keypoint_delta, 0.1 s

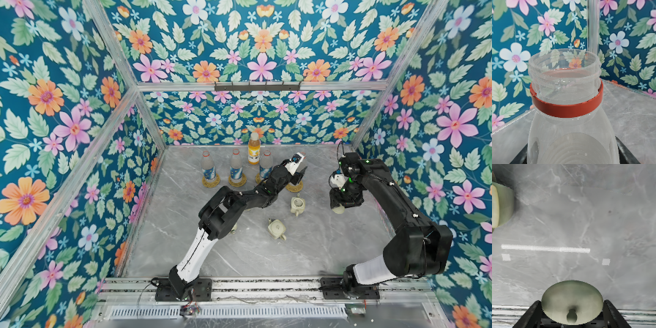R 362 723 369, 0 100 0, 100 0 5, 52. L 236 704 565, 70 7 71, 71 7 -70, 59. Camera 888, -1 78 63, 100 1 0

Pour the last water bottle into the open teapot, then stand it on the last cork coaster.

R500500500510500501489500500 L515512502474486535481498505
